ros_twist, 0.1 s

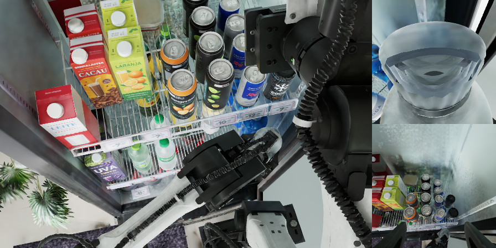R 239 -199 847, 84 -9 -54, -8 -100 5, 74. L 222 -296 287, 50 -76 -41, -84 -55 -2, 74. Camera -17 -15 1210, 35 -8 -93, -23 -97 0

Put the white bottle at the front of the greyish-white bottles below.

right_twist: {linear: {x: 0.000, y: 0.000, z: 0.000}, angular: {x: 0.00, y: 0.00, z: 0.00}}
right_gripper: {position: 0.075}
left_twist: {linear: {x: 0.002, y: -0.003, z: 0.009}, angular: {x: -0.01, y: -0.01, z: -0.03}}
left_gripper: {position: 0.034}
